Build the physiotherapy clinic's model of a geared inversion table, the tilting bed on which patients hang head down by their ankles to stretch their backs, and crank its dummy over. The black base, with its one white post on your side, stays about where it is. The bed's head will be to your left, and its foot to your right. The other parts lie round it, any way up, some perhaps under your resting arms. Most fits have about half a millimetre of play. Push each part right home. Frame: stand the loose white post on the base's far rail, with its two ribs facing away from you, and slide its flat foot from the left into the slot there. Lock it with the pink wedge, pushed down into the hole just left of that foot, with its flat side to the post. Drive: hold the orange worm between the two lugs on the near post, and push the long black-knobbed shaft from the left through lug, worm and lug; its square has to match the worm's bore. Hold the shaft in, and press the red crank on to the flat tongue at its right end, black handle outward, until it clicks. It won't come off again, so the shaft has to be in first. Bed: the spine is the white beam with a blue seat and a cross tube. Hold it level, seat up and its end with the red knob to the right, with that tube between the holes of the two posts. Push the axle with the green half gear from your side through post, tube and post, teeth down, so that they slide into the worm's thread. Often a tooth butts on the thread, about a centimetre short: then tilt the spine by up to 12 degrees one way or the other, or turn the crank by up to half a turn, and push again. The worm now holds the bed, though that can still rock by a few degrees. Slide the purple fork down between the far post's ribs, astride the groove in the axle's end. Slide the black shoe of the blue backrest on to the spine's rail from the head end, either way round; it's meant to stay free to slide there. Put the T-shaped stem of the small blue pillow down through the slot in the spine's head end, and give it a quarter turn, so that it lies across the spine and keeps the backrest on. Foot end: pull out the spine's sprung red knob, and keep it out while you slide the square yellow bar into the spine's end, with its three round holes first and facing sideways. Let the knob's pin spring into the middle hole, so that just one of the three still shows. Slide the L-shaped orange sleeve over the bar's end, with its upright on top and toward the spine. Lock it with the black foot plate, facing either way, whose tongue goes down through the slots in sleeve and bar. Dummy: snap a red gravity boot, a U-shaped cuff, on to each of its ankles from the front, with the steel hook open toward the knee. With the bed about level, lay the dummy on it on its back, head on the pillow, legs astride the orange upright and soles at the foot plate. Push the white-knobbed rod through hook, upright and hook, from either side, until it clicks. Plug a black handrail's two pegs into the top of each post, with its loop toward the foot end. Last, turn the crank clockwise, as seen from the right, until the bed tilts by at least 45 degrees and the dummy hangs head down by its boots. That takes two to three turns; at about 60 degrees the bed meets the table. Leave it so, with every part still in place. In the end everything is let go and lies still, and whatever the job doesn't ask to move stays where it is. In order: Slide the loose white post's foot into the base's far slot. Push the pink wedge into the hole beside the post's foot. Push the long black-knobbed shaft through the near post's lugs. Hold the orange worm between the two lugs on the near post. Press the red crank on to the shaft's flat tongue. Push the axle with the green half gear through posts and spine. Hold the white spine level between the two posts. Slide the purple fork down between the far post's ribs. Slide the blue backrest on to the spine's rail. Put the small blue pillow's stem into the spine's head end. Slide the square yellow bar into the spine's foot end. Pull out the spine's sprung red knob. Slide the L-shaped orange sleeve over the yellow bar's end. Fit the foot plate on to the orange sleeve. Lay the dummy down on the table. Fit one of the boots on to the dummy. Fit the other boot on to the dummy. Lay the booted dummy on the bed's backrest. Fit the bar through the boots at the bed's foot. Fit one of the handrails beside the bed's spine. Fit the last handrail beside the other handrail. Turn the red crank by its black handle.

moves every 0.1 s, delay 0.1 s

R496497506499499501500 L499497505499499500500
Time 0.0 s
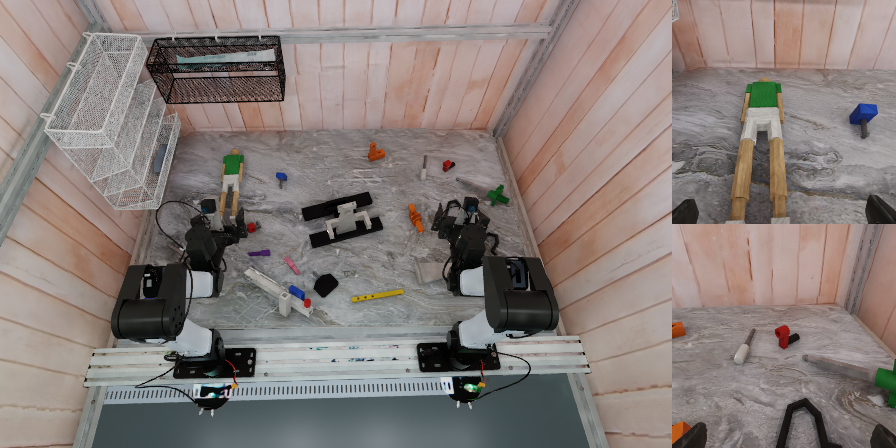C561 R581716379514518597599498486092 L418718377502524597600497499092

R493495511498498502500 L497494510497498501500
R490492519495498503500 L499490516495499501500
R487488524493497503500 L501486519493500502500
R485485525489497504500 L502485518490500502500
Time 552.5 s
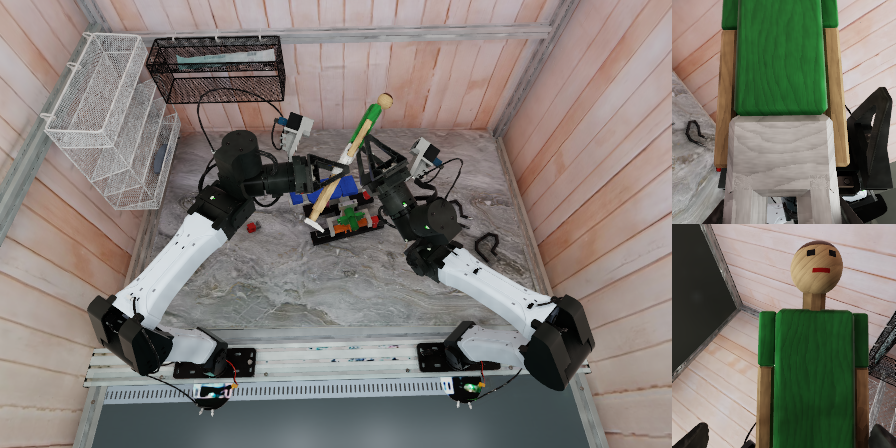C561 R509629360449452571491585551090 L501639350598506517514416447054

R491513501498497496500 L503501491499505500490
R491513501498497496500 L503500491499505500490
R493510502498498497500 L503500491499505500490
R496506502499499498500 L503500491499505500490
R496506502 L504500491499505500490
R496506502 L503500491499505500490
R496506502 L503500491499505500490
R496506502 L503500491499505500490
R495506502 L503500491499505500490
R495506501 L503500491499505500490
R495506501 L503500491499504500490
R496506502 L503500491499504500490
R496506502 L503500492499504500490
R496506502 L503500492499504500490
R495506501 L503500492499504500490
R495506501 L503500492499504500490
R496506502 L503500492499504500490
R500503503500500501500 L503500492499504500490
R503499505501500503500 L503500492499504500490
R502501505501500503500 L503500492499504500490
R501504505 L503501492499504500490
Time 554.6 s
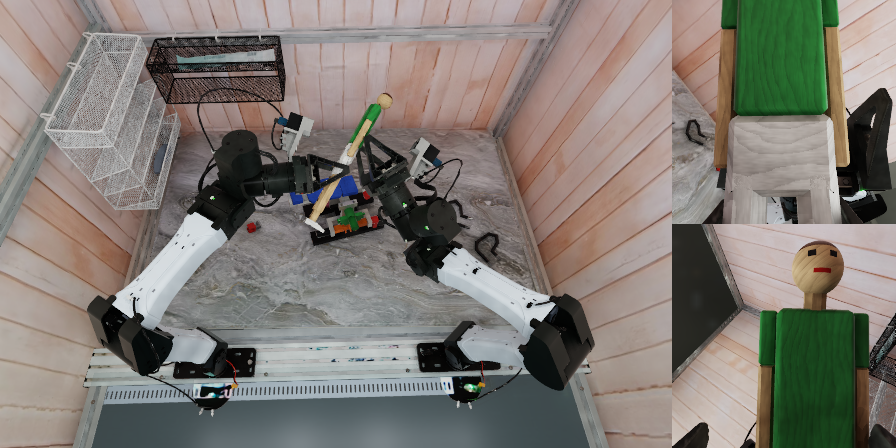C561 R509629360449450570490585552090 L501639350598506517514416447054

R498500505500500503500 L503503493498504500490
R495496504499500503500 L503503493498504500490
R493496505499501502500 L503503493498504501490
R494494506 L502504496
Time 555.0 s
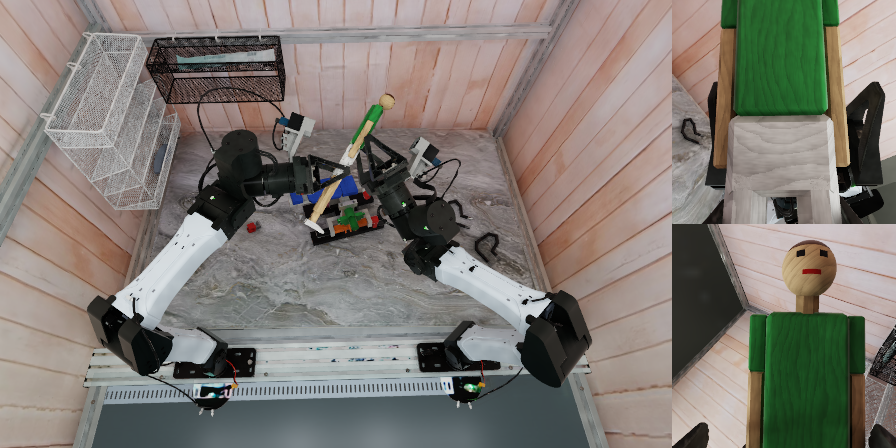C561 R509629361449449569489584553090 L503639345599506509510416447054

R499491502500502502500 L492500520502490500490
R502493501500503502500 L489496531505484499490
R503493501500503502500 L489496533505483499490
R503493501500503502500 L489496533505483499490
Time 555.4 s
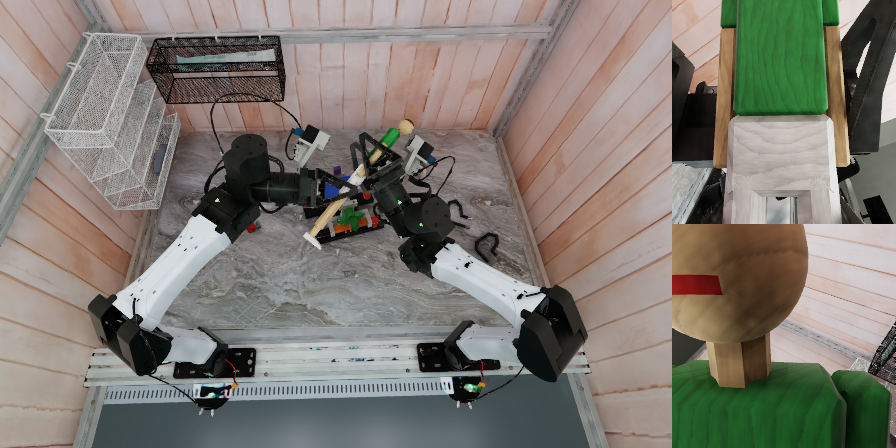C561 R507629362449449569488584553090 L505640339600507498505414450054

R502500502498502500500 L489496533505483499490
R500507503497501497500 L489496533505483499490
R500507503497501497500 L489496533505483499490
R500507503497501498500 L491496531504484499490
R501505502498502499500 L492496529504485499490
R502504502498502499500 L495496524504487499490
R503504503498502499500 L496496521504488499490
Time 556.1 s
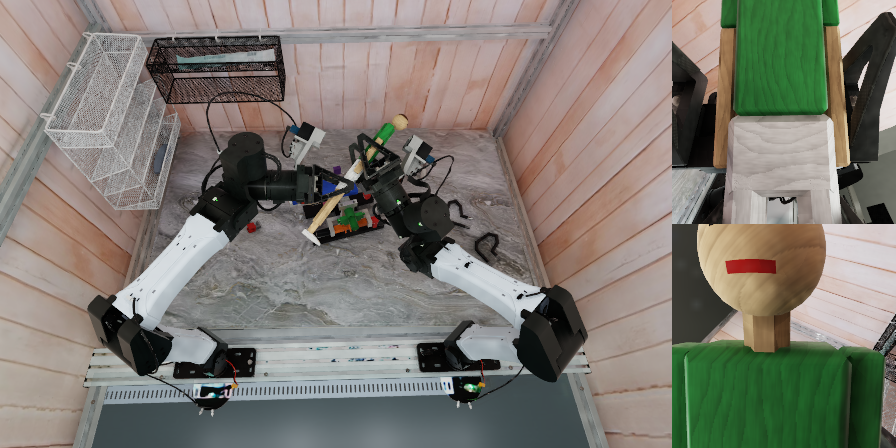C561 R506630362447450569489584552090 L503640341600507501507414450054

R503504503498502499500 L497496520504488499490
R503504502498502499500 L497496520504488499490
R502504502498502499500 L497496520504489499490
R502504502498502499500 L497496520504489499490
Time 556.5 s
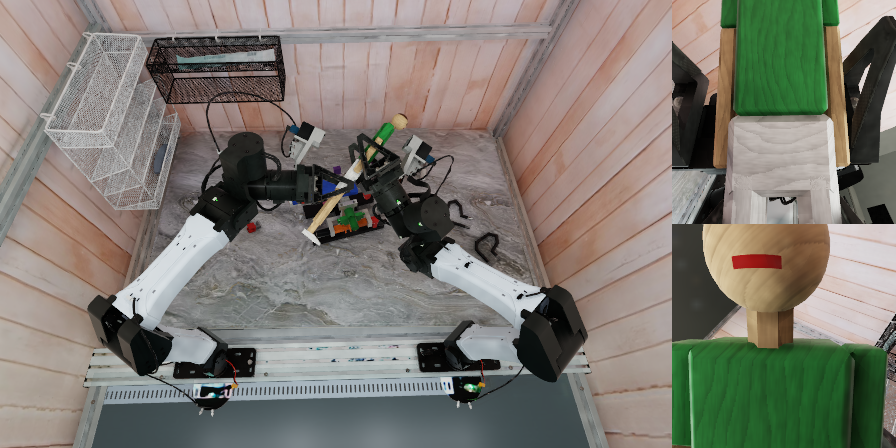C561 R506630361447450569489584553090 L503640341600507502507414450054

R503504503498503499500 L497496520504489499490
R503504503498503499500 L497496520504489499490
R503504503498503499500 L497496520504489499490
R503504503498503499500 L497496520504489499490
R503504503498503499500 L497496518504490499490
R503503503498503499500 L498498515503491499490
R503502502 L499499511502493500490
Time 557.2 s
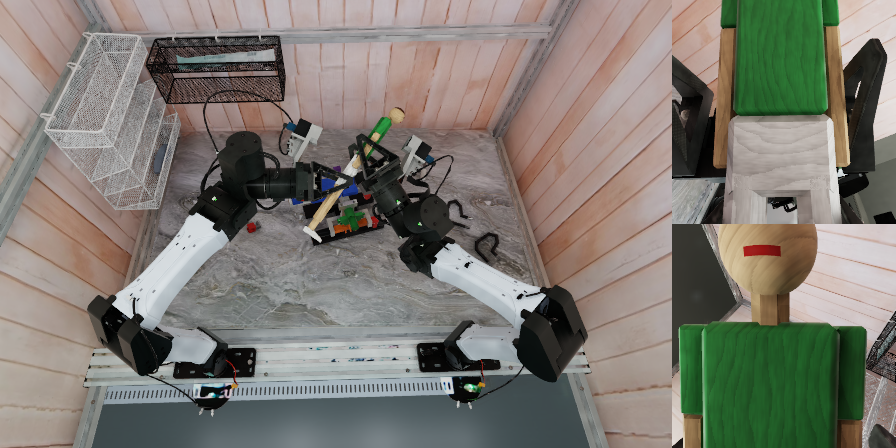C561 R506630362447451569490585552090 L503639344600506506509415448054

R503501501 L499500509501495500490
R503499500 L499501507500496500490
R503499499 L499501506500496500490
R503498499 L499501506500496500490
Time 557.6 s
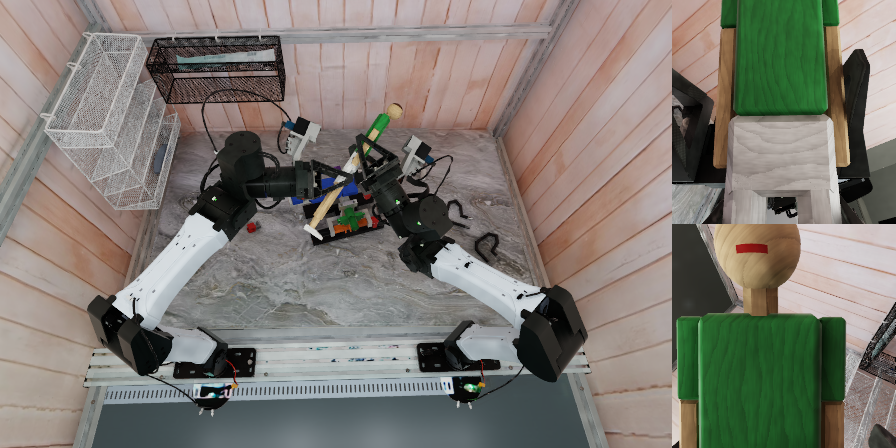C561 R506631362447452570491585551090 L503639345600506508509415447054

R503499499 L499501507500496500490
R503499499 L499501506500496500490
R503498499 L499501506500496500490
R503499499 L499501506500496500490
R503499499 L499501506500496500490
R503498499 L499501506500496500490
R503498499 L499501505500497500490
R503499499 L500502504
R503498499 L500501502
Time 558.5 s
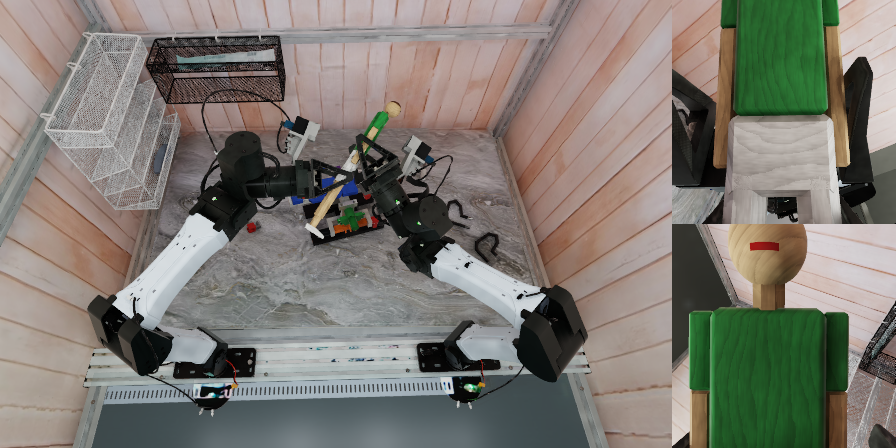C561 R506631362447453570491585551090 L503639346599506510510416447054

R503498499
R503498499
R503498499
R503499497
R502500496499500500500
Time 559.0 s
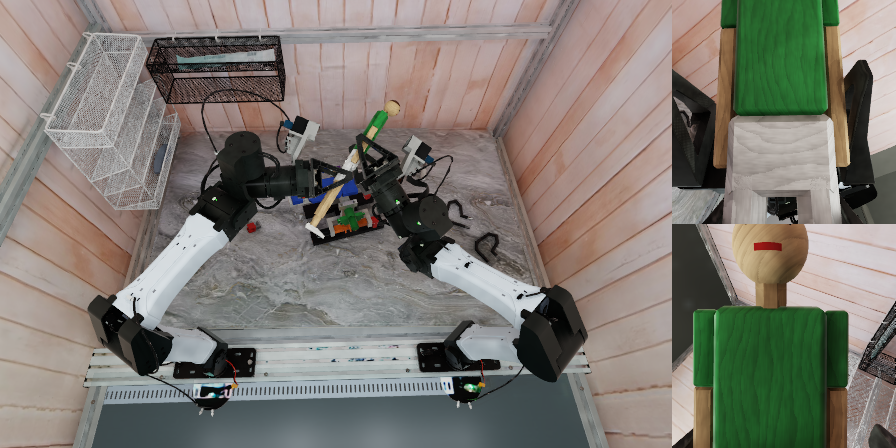C561 R506631362447453570492586551090 L503639346599506511510416447054

R504500493
R505500490
R503500491
R501500494
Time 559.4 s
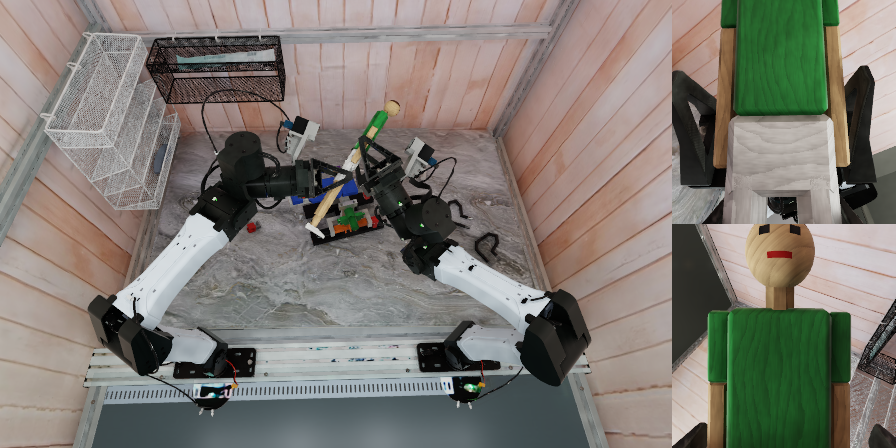C561 R508631361447453571492586551090 L503639346599506511511416447054

R500501498
R500503499500499499500
R500502499
R501502499
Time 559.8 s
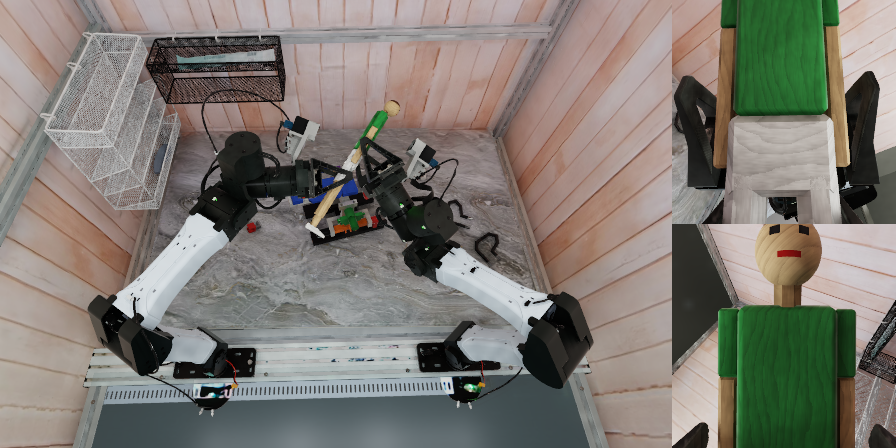C561 R508631360447453571492586551090 L503639346599506511511416447054

R500501498
R500501498
R500500498
R500500498
R500500498
R500500498
R500500498
R500500497
R500500498
R500500498
R500499498
R500499498
R500499498501499500460
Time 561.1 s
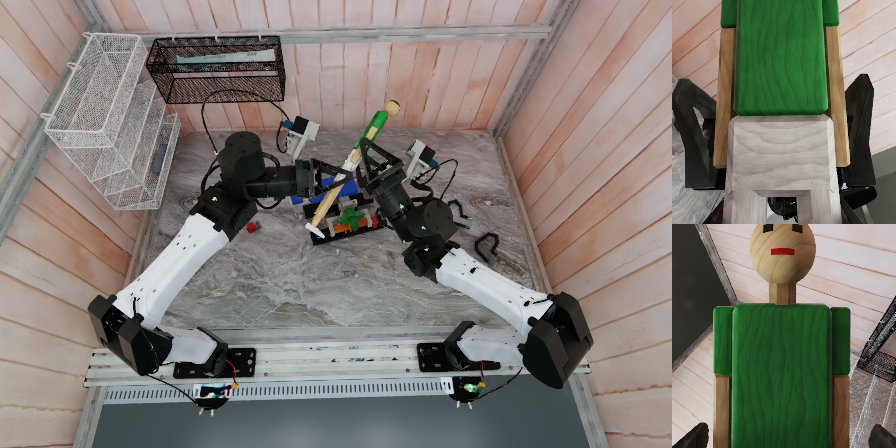C561 R508632360447453571492586550090 L503639346599506511511416447054

R500499498501499500460
R500499497501499500460
R499501498500499500460
R499500498500499500460
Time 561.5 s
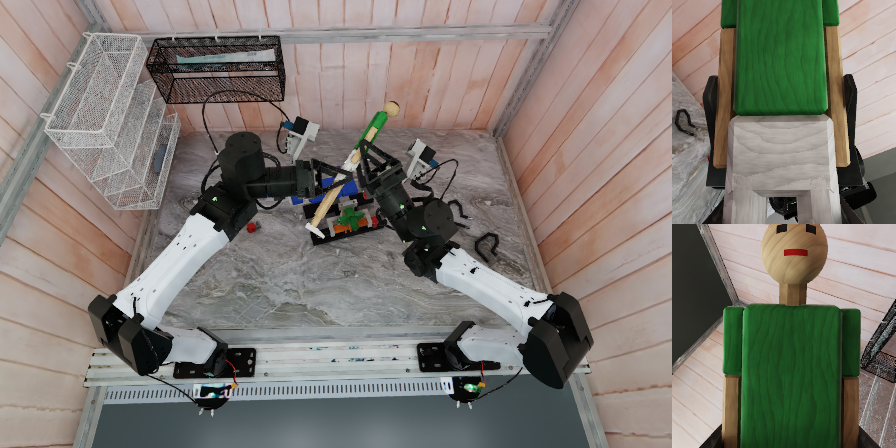C561 R508631360447453571492586551066 L503639346599506511511415448054

R500500499500499500460
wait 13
L500499501
L500499502500500500490
L500499502
L500499502
L500499502500499500533
L500499502500499500533
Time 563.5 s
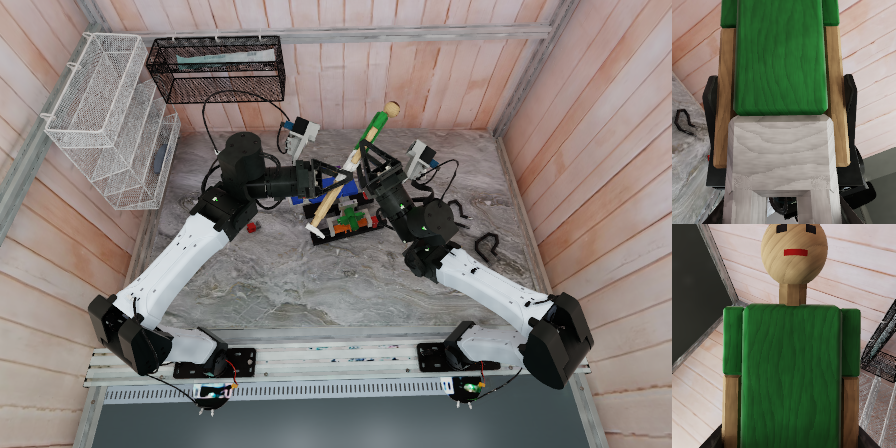C561 R508631360447453571491586551066 L503639346599506511511415448055

L499499502500500500528
R504494501501503502490 L500504502497500501500
R506490501502504503490 L500508502496500502500
R506491501502504503490 L500508502496500502500
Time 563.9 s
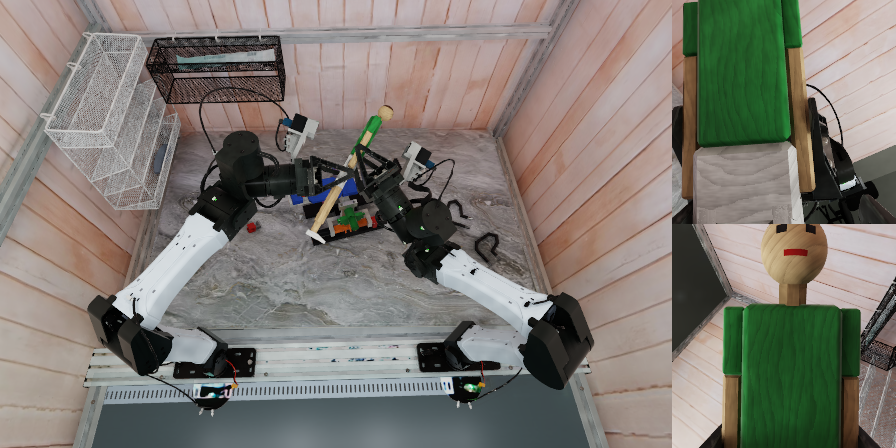C561 R506634359443456569492587549066 L503637346599504511509417445085

R507490502502504503490 L500508502496500502500
R507490502502504503490 L490508500496500502500
R508490502502504503490 L480507497496501502500
R507491502502504503490 L467507495496501503500
R507491502502504503490 L460509490495502503500
R506491501502504503490 L458522487496500506495
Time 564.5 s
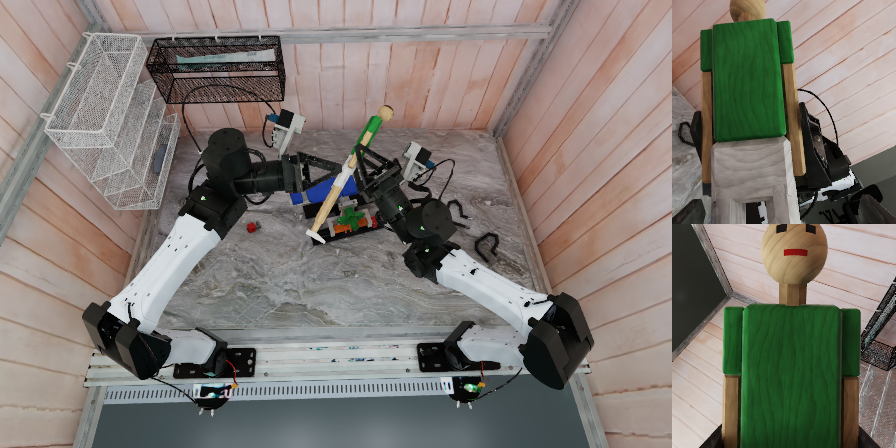C561 R506634360443456569492587549066 L496634348599502514510419442085

R507490501502504503490 L459535487497498509495
R507490501502504503490 L459554494499493515488
R507490502502504503490 L457567502500489519491
R507491502502504503490 L458579507500489522487
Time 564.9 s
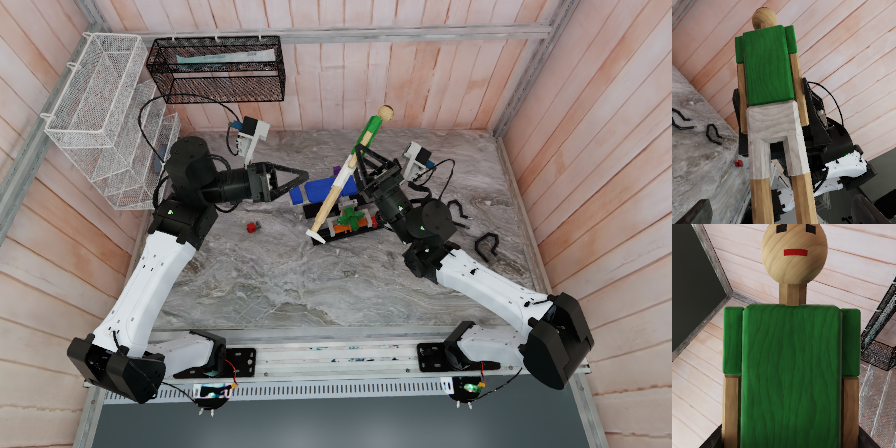C561 R506634360443456569492587549066 L481638346597506522519425437075

R507490502502504503490 L460587509498490524491
R507490502502504503490 L463593512496493526487
R507490501502504503490 L465596513494495527491
R507490502502504503490 L465595511494498527488
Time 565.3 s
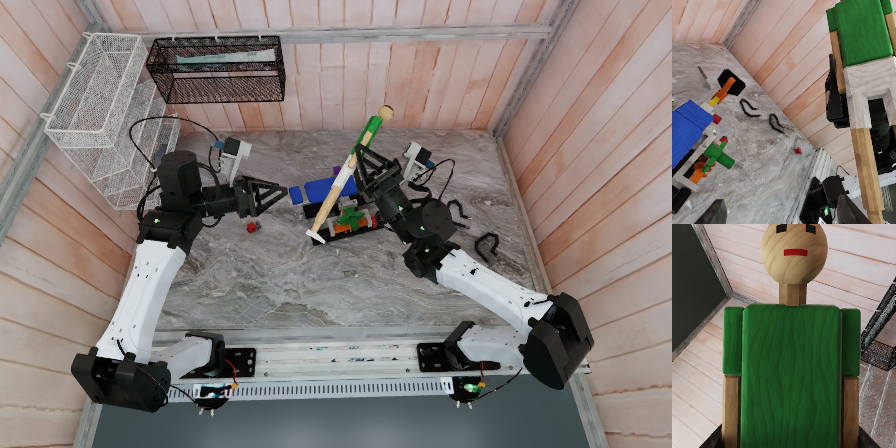C561 R506634360443456569492587549066 L467657352590524536542437435059

R507490502502504503490 L465595509493500527492
R499494498502501498490 L464592505493502528490
R491497493503498494490 L464588502494505528493
R484497488504496488490 L463586500494507527500
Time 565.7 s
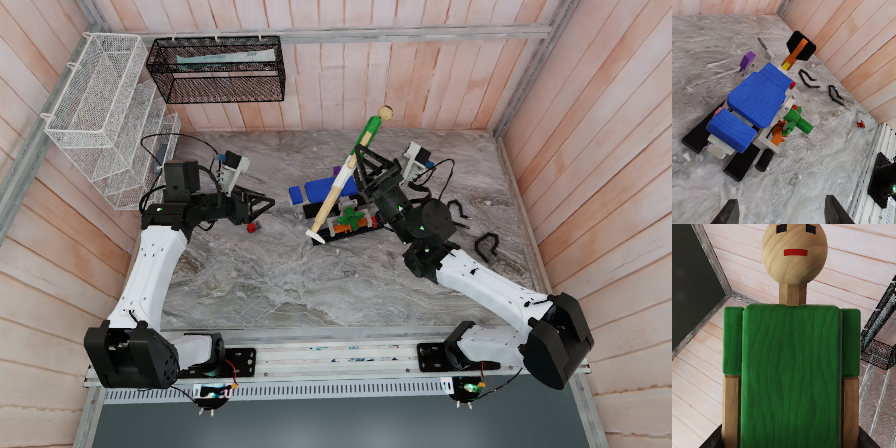C561 R505635359442457569493587548066 L456679359580545541560453435045

R480494483507494484490 L462586498494509527500
R472500478508492477490 L462584500495511527500
R467505477509490473490 L462581501497513527500
R460522478508489469490 L463576500497514526500
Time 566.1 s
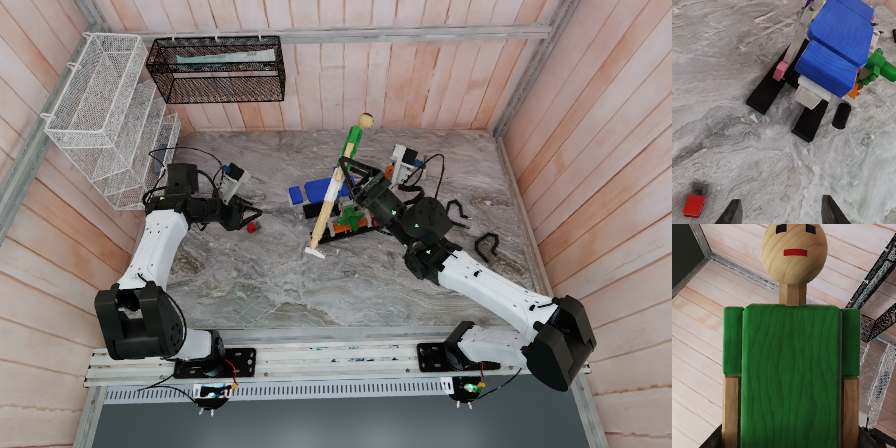C561 R498639355429469563505587549066 L443700366567564539566473430043

R454537482507488465490 L464572499497514525500
R453548484507488464490 L468563497497513522500
R452553486508488463490 L471557496497512519500
R455556485509488464490 L477548493496510515500
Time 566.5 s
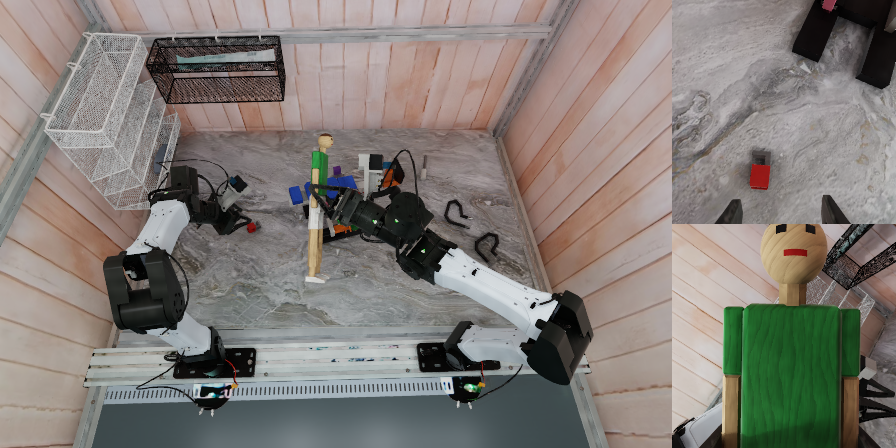C561 R485651347413494549524580554066 L432718372553577536562494422043

R458553484511487465490 L481542490495508512500
R461552485513486467490 L490528488494505507500
R463552486514485467490 L496518486494502504500
R466555489516486467490 L501514483492500501500
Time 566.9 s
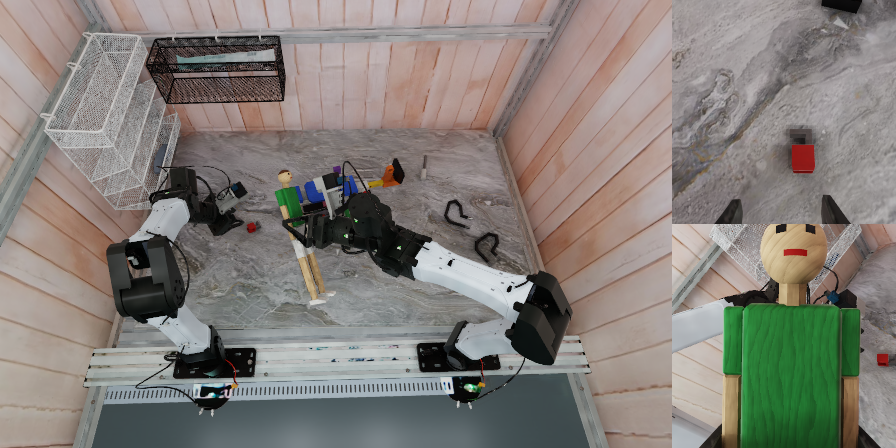C561 R471672341409525533541566563066 L425725376544581538556508418043

R469557491517486467490 L503514481490500499500
R472558491518484468490 L505514479489500498500
R474559491518483469490 L506514478488500497500
R476559492518481469490 L506514478488499497500
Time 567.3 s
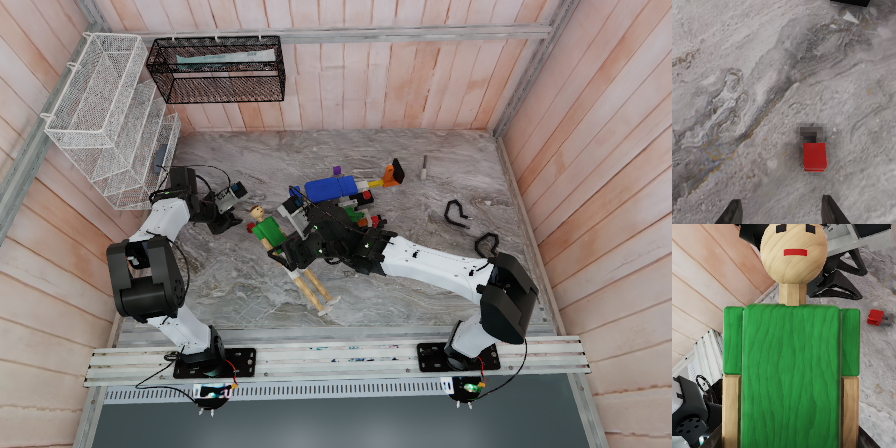C561 R462692334417552520546544577066 L424725377542582540555512417043

R478559492518479470490 L506514478488499497500
R481559494517477471490 L506514478488499496500
R484561495516475471490 L506514478488499496500
R488559497515475473490 L507514478488499496500
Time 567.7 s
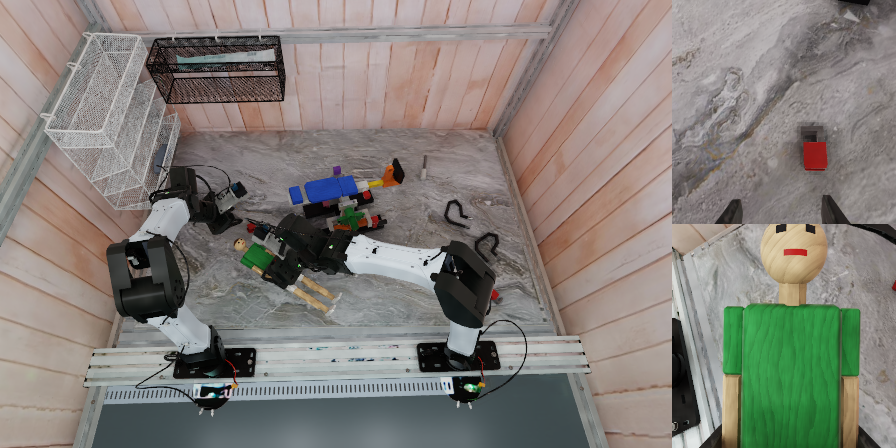C561 R455709330430571510538525589066 L424725377542582540555512417043

R491557498514474474490 L507514478488499496500
R496550500512476477490 L506514478488499496500
R497543501510478480490 L507514477488499496500
R500534503508481484490 L507514477488499496500
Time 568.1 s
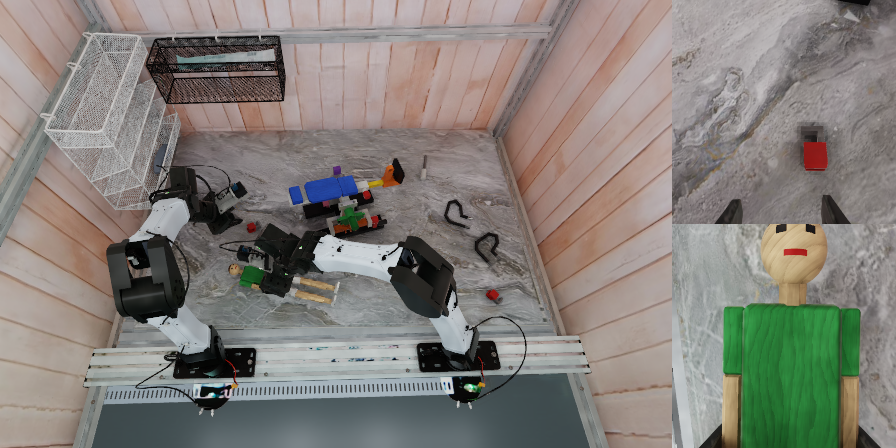C561 R451728328450586501518509598066 L424725377542582540555512417043

R501528504507484486490 L507514477488499496500
R500515505506489492490 L507514477488499496500
R498505506506493498490 L507514477488499496500
R499501506505496500490 L506513478489500496500
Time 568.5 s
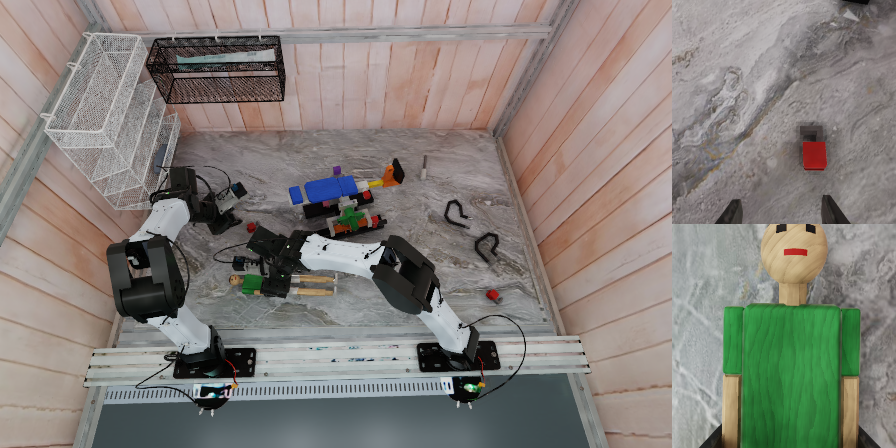C561 R451735329458591498505505600066 L424726376542582539555511417043

R498501506505498500490 L505510482490499497500
R499501506504499500490 L504506487493500497500
R499501506504499499490 L504504490494500498500
R499501506504499499490 L504504491495500498500
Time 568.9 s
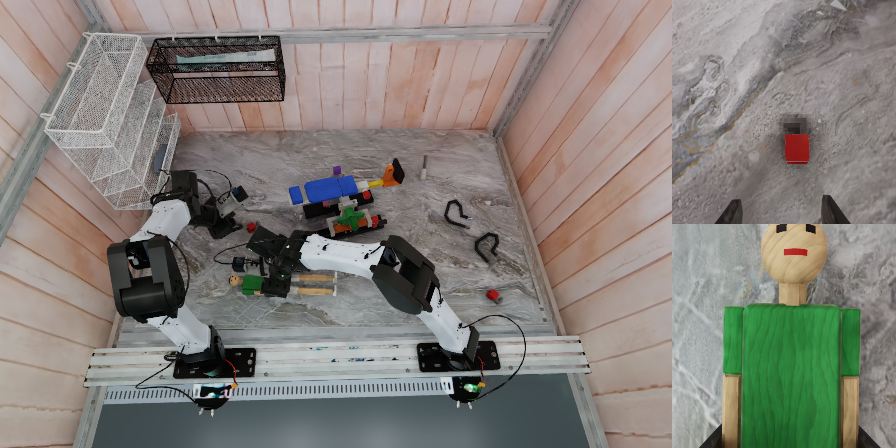C561 R450735329458591498503504600066 L425727373542583535556507417043

R500501506504499499490 L504504492495500498500
R499501506504499499490 L503504493495500498500
R499501506504499499490 L502504493496499498500
R500501506504499499490 L503504493496499498500
R500501506504499499490 L503503493496500498500
R499501506504499499490 L503503493496500498500
R499501506504500499490 L502503494496500498500
R500501506504500499490 L503503494496500498500
R499501506504500499490 L503503494496500498500
R500501506504500499490 L503503494496500498500
R499501506504500499490 L503503494496500498500
R499501506504500499490 L503503494496500498500
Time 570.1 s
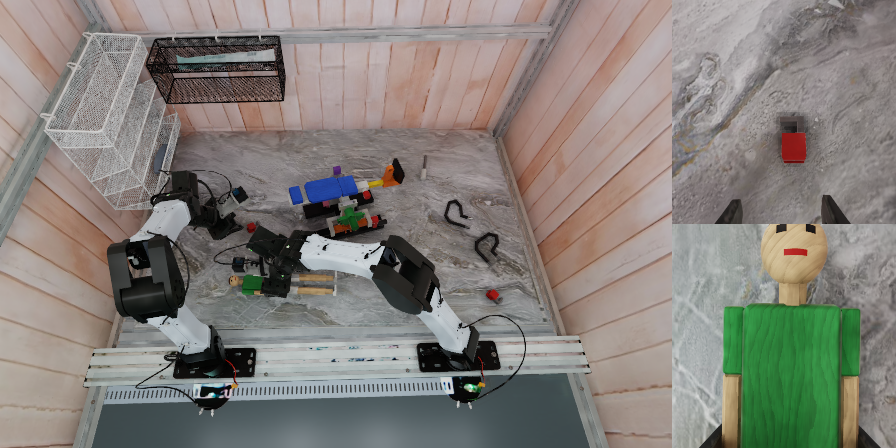C561 R450735329458591498502503600066 L425728373543584534556506417043

R499501506504500499490 L503502494497500498500
R499501506504500499490 L502502496497500498500
R499501506504500499490 L502501497
R499501505503499499490 L502501498
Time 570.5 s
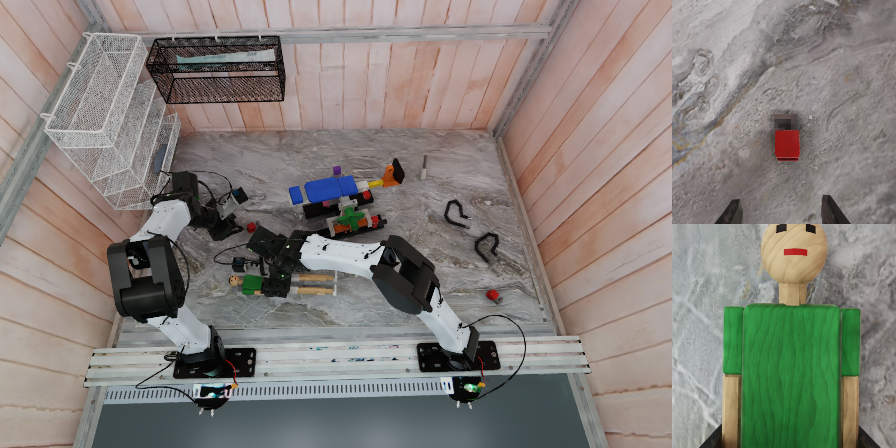C561 R451735329458591499503503600066 L425728371543584532556503417043

R499501504 L502500499
R498500503
R498500502
R498500502
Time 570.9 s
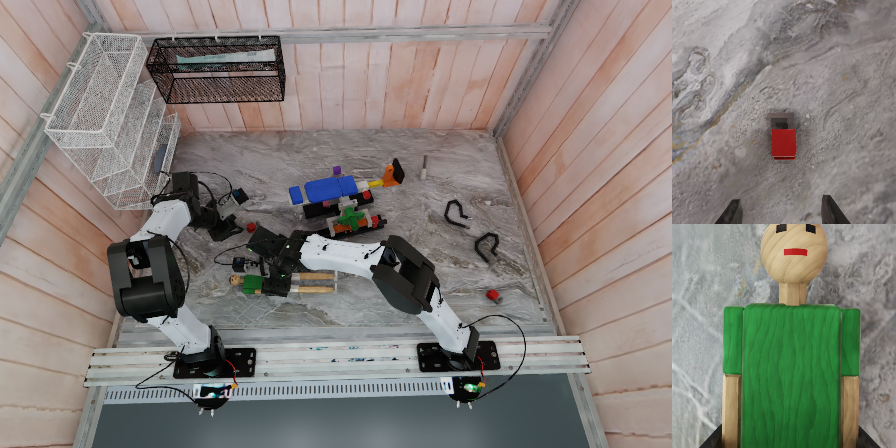C561 R451735330458591500502501600066 L425728371543584532556503417043

R499501502
R499501502
R499501502
R499501502
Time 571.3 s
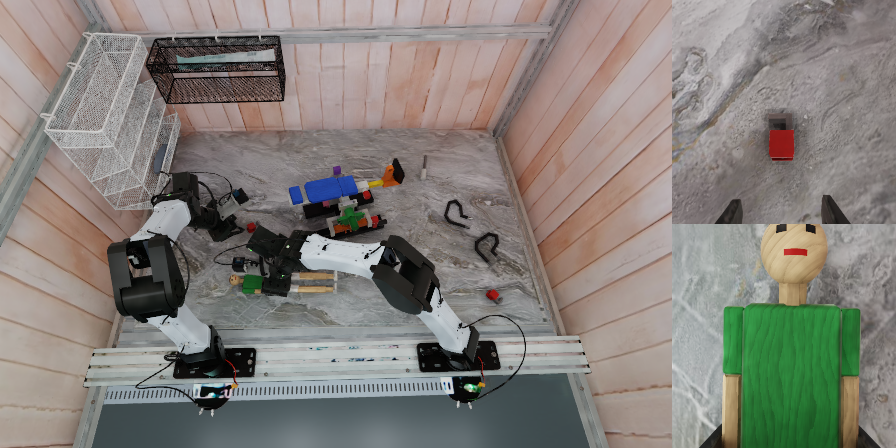C561 R451735330458591500502501600066 L426728371544584531556502417043

R499501502
R499501502
R499502501
R501503500
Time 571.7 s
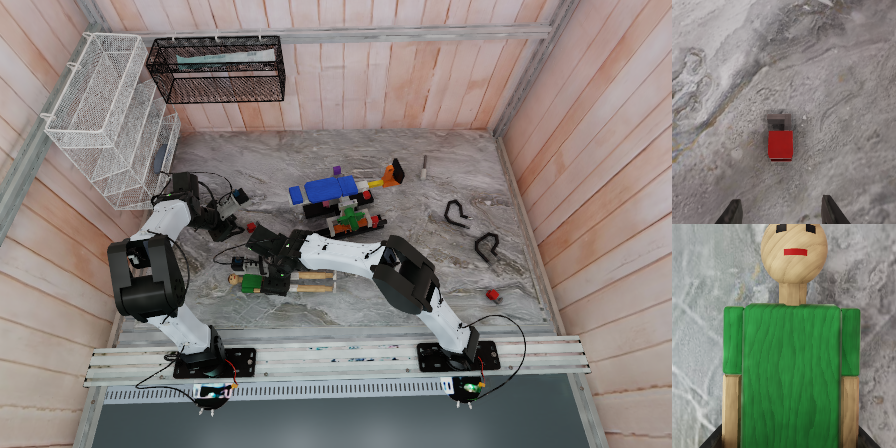C561 R450734330458591501501500600066 L426728371544584531556501417043

R502505499
R502505500
R502505499
R503511499499500499490 L505508502499500500500
R504517499498499500490 L511517503497500499500
R505524500 L511520505
